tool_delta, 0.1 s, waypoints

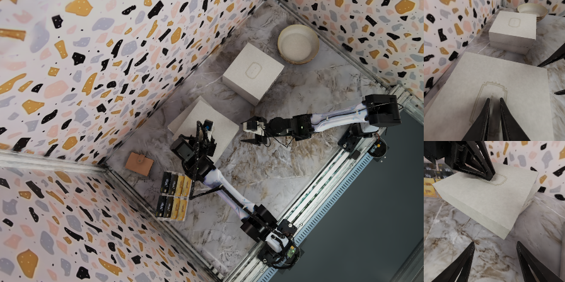R 133 1059 210, -86 50 2, 3 0 100, 69. L -18 1017 198, 23 63 74, 95 1 -31, 16. Camera 1164, 0 99 16, 100 0 0

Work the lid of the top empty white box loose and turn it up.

R501499506502499498501 L489501508499496498499
